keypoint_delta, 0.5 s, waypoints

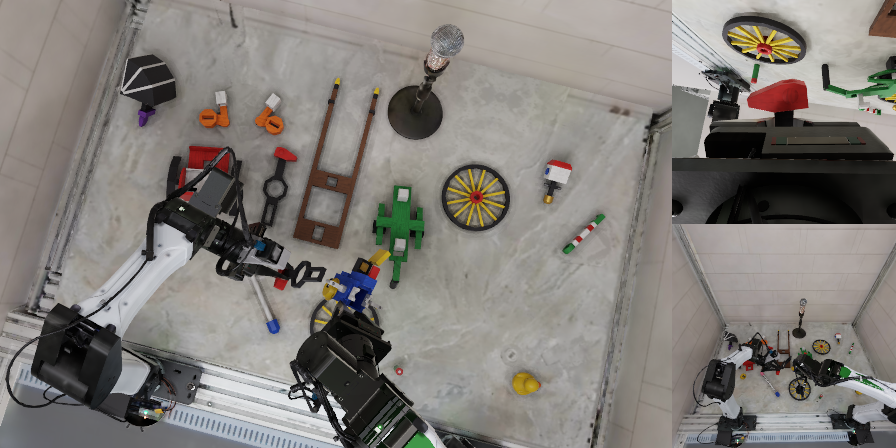R 21 916 -23, -7 80 60, 82 39 -42, 32. L -92 991 46, 79 45 -41, 38 17 91, 15. Camera 1139, 0 99 13, 100 0 0

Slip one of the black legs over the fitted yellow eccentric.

R500500500510505495490495505 L503496500502483487513489514
